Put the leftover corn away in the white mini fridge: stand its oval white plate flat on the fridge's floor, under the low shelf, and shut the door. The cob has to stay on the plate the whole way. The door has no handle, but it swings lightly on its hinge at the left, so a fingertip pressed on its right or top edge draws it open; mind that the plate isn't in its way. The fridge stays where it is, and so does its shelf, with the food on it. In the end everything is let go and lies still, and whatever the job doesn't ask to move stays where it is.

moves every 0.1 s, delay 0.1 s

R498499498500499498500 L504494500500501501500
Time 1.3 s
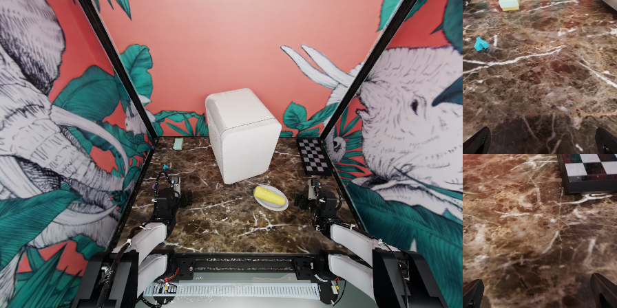C550 R598692341509561579599497490096 L441688345496555584600507500096

R496497497500497496500 L508489500501502501500
R490494492501494491482 L519472499502506503500
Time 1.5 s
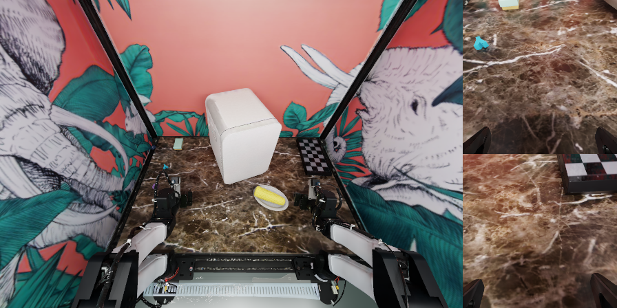C550 R597692341509561579600497491096 L441688344496555583600507499096

R485491487501490487482 L528455501504509505500
R480489481501487481472 L537438501506512507500
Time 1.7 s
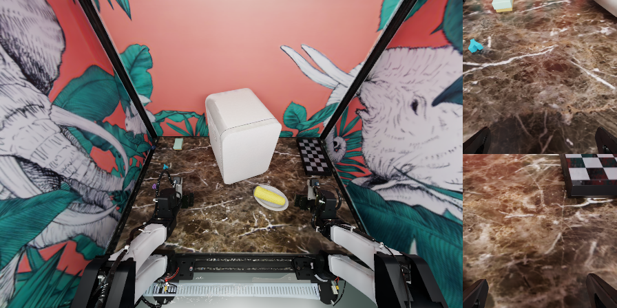C550 R595691341508559580600493495083 L445684344500554584600508495096

R480489478500486477481 L540434499504513509500
R480492475499485475474 L541437495502513511500
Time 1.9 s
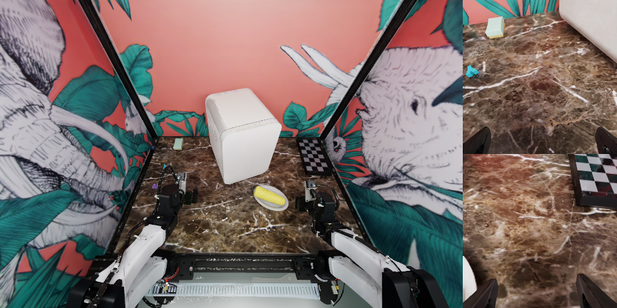C550 R591687339506556583599485503065 L452672345506548587599511488096

R483495474498486473483 L540440493500512512500
R484500473498487472479 L539441492500512513500
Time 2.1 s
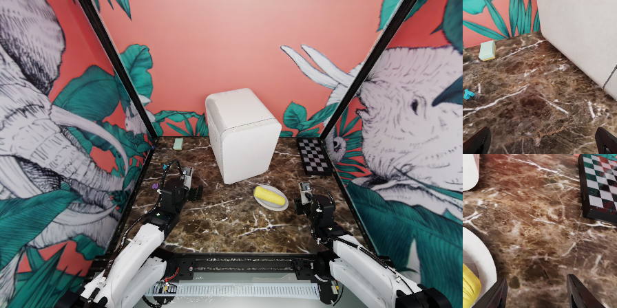C550 R586684336504552585596474512048 L461661345512545588597515479096

R485503473498487471487 L537440492501511513500
R486506473498488471486 L537441494502511514500
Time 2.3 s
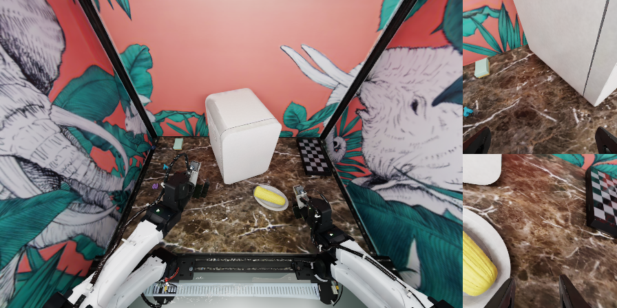C550 R581682333501551586590463521035 L469649344518544588594520471096

R488507474499488470492 L538442495502512514500
R488509475500489470493 L540441497503513514500
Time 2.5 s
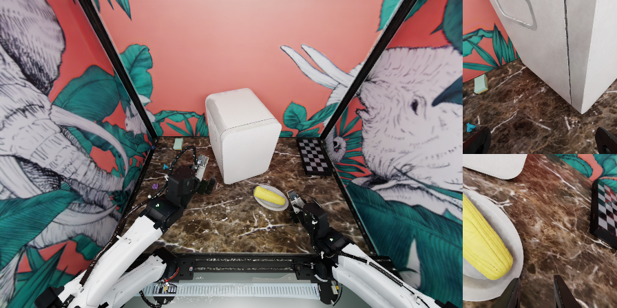C550 R577682329499550587582452529026 L477639344523543588590526464096

R489510476501489471500 L541440499504513514500
R490512477503490471500 L544441501504514514500
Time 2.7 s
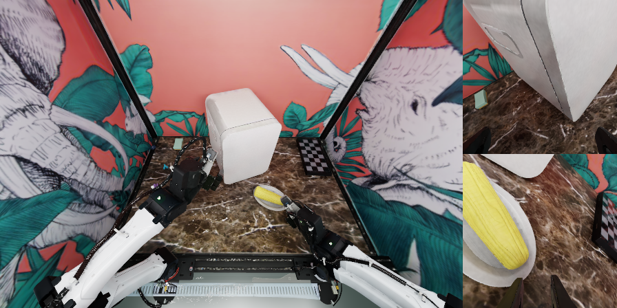C550 R572682325496550587572441537022 L485628344528542587585531458096

R490512479504490471500 L546443503504515514500
R492511481504491473500 L550448508505516515500
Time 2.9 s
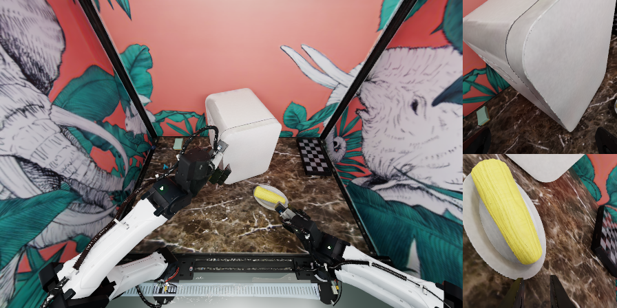C550 R568683321494549587560433542022 L493618345533540585580537452096

R494509484505492476500 L553452512505517515500
R498503490505496482500 L558469523505517515500
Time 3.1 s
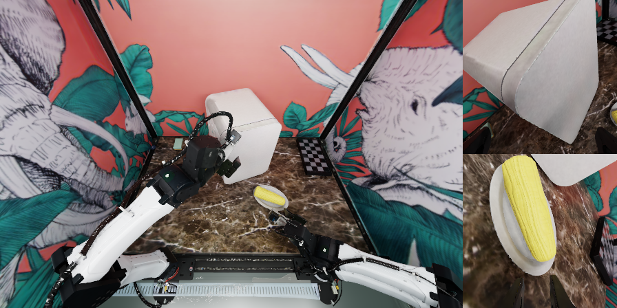C550 R565686317493550586546425547022 L502608347538539584573543447096

R500499495505498487500 L561482532505518515500
R504497499504501492500 L557499535504518514500
